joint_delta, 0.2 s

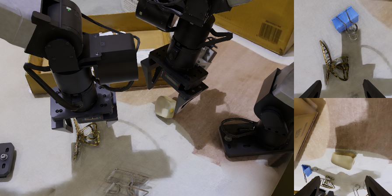R joints 58 70 42 -50 -10 110, 87 -105 71, -5 25 -97, -78 -61 -12, 76. L joints -87 89 56 -56 -5 -90, 37 53 62, 11 -1 -99, 6 -100 1, 69. Camera -328 -29 566, 64 -6 -77, -9 -100 -1

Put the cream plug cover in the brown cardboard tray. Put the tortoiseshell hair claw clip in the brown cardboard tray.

R501498501487514504501 L499497499489494499501
